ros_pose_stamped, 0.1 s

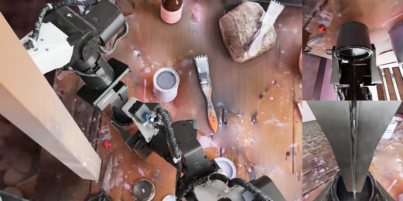R 275 97 61, 32 89 -32, 94 -34 -1, 60. L 276 98 116, -23 -57 -79, 92 -39 1, 0. Camera 68 -33 980, 27 10 -96, 34 -94 0
right_pose: {position: {x: 0.2752, y: 0.0968, z: 0.0607}, orientation: {x: -0.669, y: -0.463, z: -0.474, w: 0.337}}
right_gripper: {position: 0.0596}
left_pose: {position: {x: 0.2764, y: 0.0976, z: 0.1163}, orientation: {x: 0.788, y: 0.522, z: -0.269, w: 0.184}}
left_gripper: {position: 0.0001}

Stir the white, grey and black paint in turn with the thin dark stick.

right_pose: {position: {x: 0.2751, y: 0.0966, z: 0.0608}, orientation: {x: -0.669, y: -0.463, z: -0.473, w: 0.338}}
right_gripper: {position: 0.0474}
left_pose: {position: {x: 0.2918, y: 0.1114, z: 0.1173}, orientation: {x: 0.775, y: 0.540, z: -0.259, w: 0.200}}
left_gripper: {position: 0.0000}
